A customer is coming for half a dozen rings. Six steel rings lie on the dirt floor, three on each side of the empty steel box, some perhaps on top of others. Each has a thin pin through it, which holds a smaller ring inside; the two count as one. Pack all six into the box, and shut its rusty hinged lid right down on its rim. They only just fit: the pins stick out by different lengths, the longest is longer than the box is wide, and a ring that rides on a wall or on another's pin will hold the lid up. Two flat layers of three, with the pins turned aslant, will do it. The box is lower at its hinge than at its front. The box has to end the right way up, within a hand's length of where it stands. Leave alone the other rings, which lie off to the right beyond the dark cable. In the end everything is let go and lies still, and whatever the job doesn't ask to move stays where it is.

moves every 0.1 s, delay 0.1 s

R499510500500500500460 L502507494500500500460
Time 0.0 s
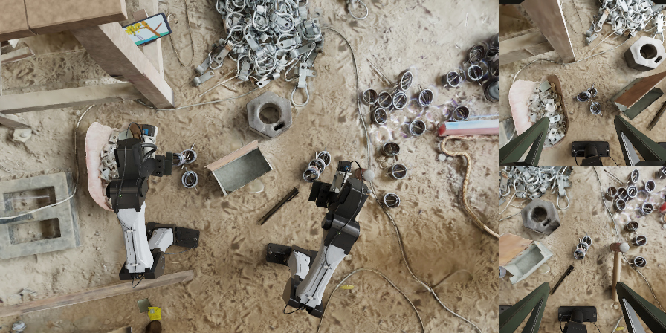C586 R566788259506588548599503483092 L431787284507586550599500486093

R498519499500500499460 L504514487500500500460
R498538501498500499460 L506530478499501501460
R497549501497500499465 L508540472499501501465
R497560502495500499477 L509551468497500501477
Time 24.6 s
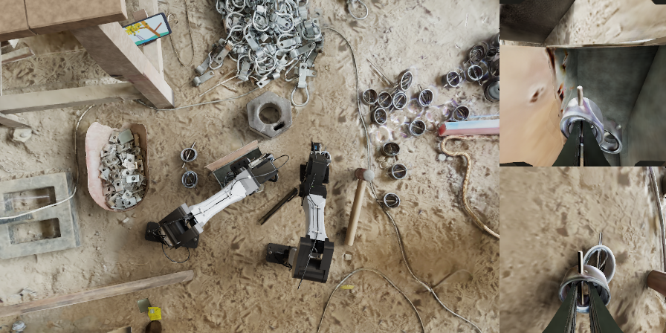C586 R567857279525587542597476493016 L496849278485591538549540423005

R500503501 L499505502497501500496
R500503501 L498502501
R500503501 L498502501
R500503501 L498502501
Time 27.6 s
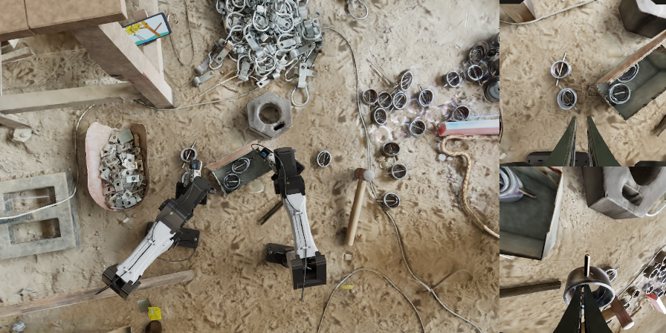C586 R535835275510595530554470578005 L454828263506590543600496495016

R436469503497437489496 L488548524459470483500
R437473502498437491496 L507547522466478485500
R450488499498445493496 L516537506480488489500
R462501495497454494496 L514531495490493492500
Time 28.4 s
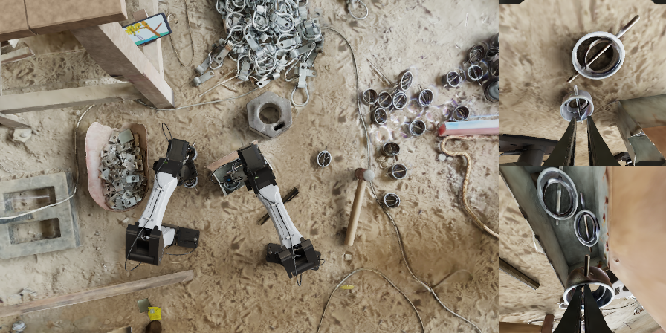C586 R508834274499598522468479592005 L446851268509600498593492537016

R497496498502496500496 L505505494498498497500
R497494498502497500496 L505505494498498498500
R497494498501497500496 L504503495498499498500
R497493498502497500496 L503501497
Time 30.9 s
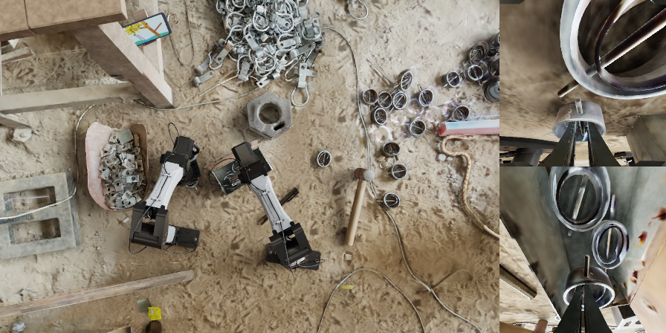C586 R507847272505599509456494590005 L448862263509598481592499538017

R507511502497501497496
R507511502497502498496
R507511502497502498496
R507511502497502498496
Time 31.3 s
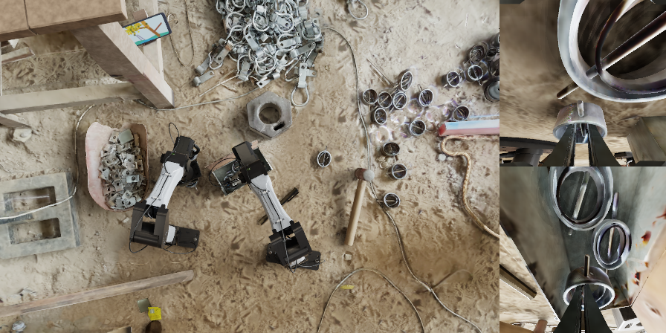C586 R507848272505599509456494590005 L448862263509598481592499538017

R506509502498501498496
R503504502
R501501502
hold
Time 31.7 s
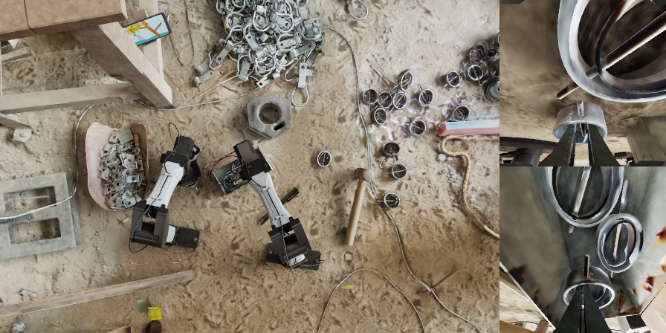C586 R509851272507600506457498590005 L448862263509598481592499538017

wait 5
R500499501500500500514 L501501501500500500483
R500499501500500500514 L501501501500500500483
R500499501500500500510 L498501499
L498501499
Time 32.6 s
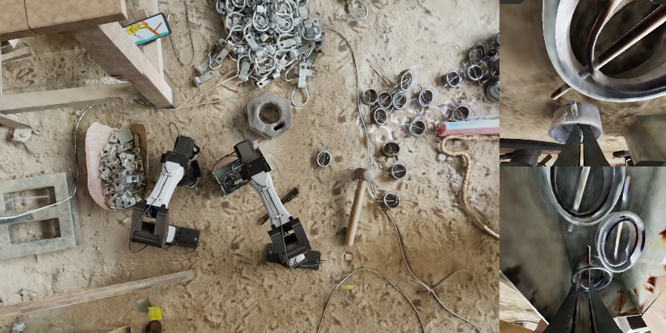C586 R510851272508600506457498590016 L449862264510598481592498538005

L498501499
L498501499
R495480504503500502500 L498485507503500501496
R492461507505500503500 L499468514505500500496
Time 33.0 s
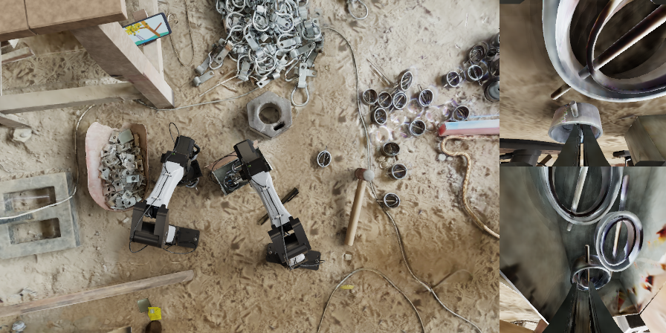C586 R509850272507600506457497590016 L449862264510598481592498538005

R503447508508512505500 L498462497510506499496
R516439506510525507500 L498462480516513498496
R542453501509544509500 L503462452523524498496
R559470500509557510500 L509464435527532499496
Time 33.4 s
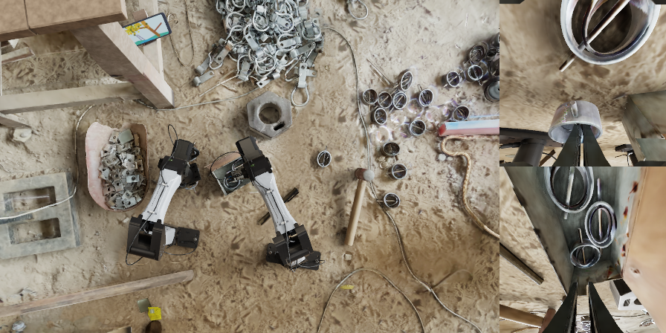C586 R511839274507599508464495593016 L449854262510598486593495535005

R568488498507565511500 L529458448531542500496
R568501494504567513500 L544452467533548501496
R563511497503567514500 L554459496527551507496
R560516499502568515500 L556462517523551512496
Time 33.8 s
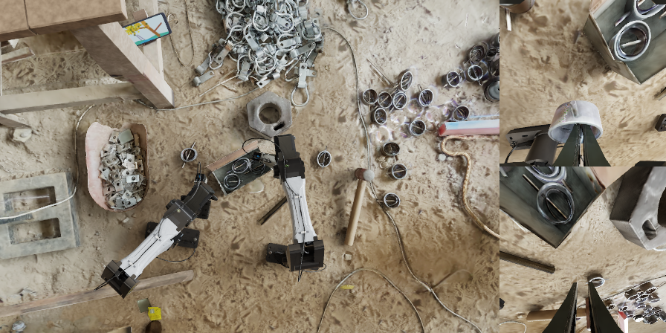C586 R538833278507599514534485593016 L462841241512599511597491476005

R557513506504568515500 L558467539520554516496
R555512513505568515500 L559472549517560519496
R553518516504568515500 L558472559514564518496
R551518519504569514500 L557472563511568518496
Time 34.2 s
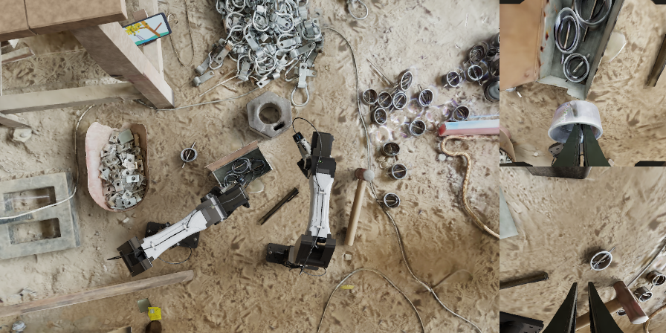C586 R561837281506599513587488547016 L483834251503598519569512429005

R540521517504560512500 L551477564507570520496
R530524515504552511500 L548480566505571521496
R511528505502534508500 L538487556504564518496
R498531497499520507500 L530493545504556514496
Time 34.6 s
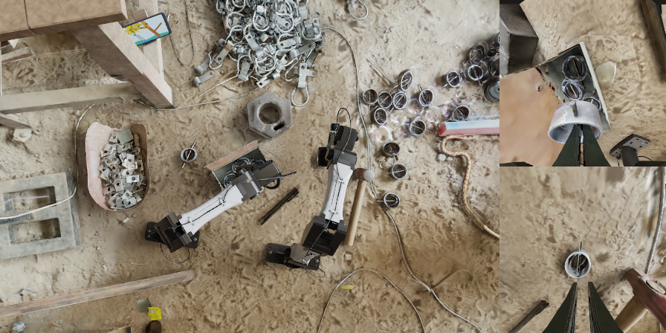C586 R576844285506599511600495495016 L502832267497598520516520403005

R491523493498510505500 L510504525502538511496
R490517491497505505500 L497512513501523508496
R492510495499503504500 L493506509501512504496
R493507496500502503500 L491501507501506503496
